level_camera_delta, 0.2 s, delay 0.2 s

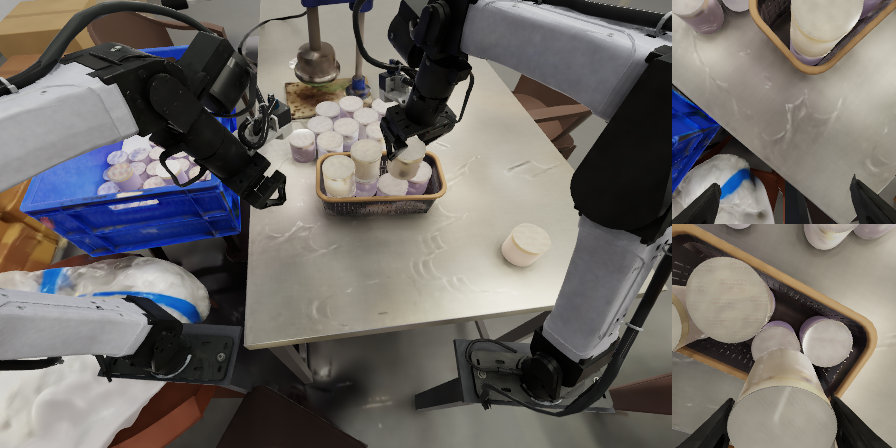R 122 400 434, -9 98 16, 89 1 45, 66. L -139 389 340, 24 93 27, 75 0 -66, 91. Camera 562, -2 83 55, 100 3 0

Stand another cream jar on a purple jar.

R499518498496499498490 L500500500500500500501
